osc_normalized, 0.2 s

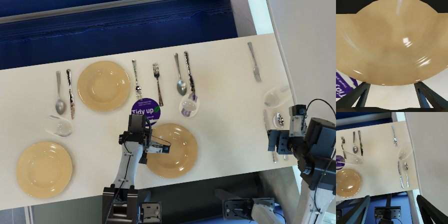R 274 -278 306, 46 -2 -89, -2 -100 0, 92. L 262 192 22, -3 -7 -100, -98 18 2, 92. Camera 188 97 1196, 18 -1 -98, -3 -100 0

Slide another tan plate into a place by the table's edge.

[0.000, 0.000, 0.000, 0.000, 0.000, 0.000, -1.00, -0.055, -0.201, 0.000, -0.047, -0.004, 0.078, -1.00]
